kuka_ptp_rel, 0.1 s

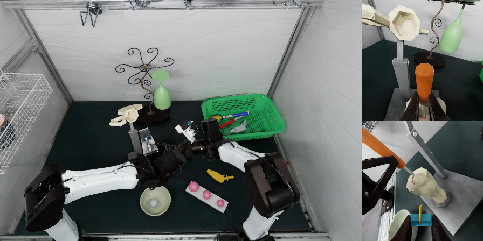R joints 21 96 54 -2 -59 1, 311 -35 156, 5 93 -36, 74 -28 -61, 27. L joints -62 97 69 -26 -71 -59, 317 55 210, 92 29 -27, 32 -94 10, 15. Camera -140 -65 878, 65 0 -76, -1 -100 0

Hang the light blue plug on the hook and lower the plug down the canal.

R: GRIP(0.0)
L: PTP_REL {A1 -0.26, A2 0.17, A3 0.09, A4 -0.55, A5 -0.16, A6 -0.64}
L: GRIP(0.0)
